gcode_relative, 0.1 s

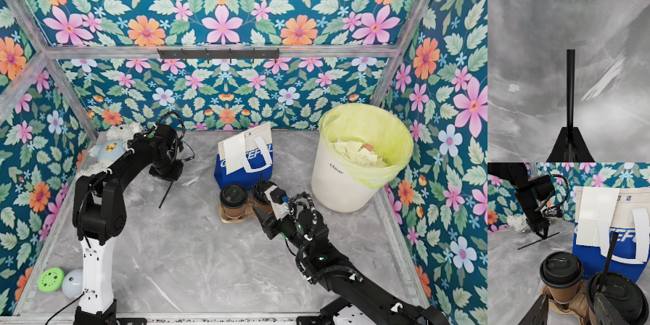R 288 -115 197, 75 64 -17, 65 -76 0, 44. L 478 192 59, 21 -6 -98, -29 -96 -1, 6. Camera -113 -57 895, 62 -1 -78, -1 -100 0

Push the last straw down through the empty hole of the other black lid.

T1 G91 G1 X0.0 Y0.0 Z0.0 A0.0 B0.0 C0.0 S44.7
T2 G91 G1 X-7.7 Y-10.3 Z12.2 A-1.1 B-4.0 C-1.3 S0.0
